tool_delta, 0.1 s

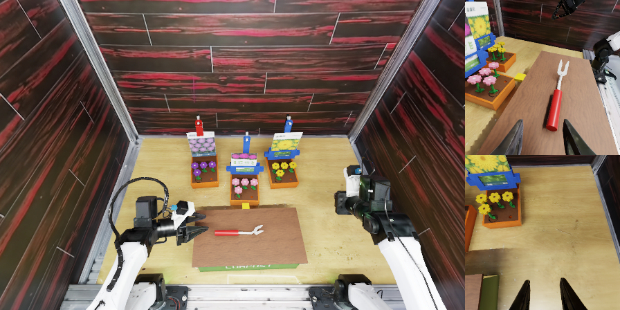R 359 687 380, 1 71 71, 100 -1 -1, 33. L -97 728 307, 94 24 23, 26 -10 -96, 43. Camera 914, 0 78 63, 100 0 0

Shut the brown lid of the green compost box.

R500500500500500500499 L500475478526490486501
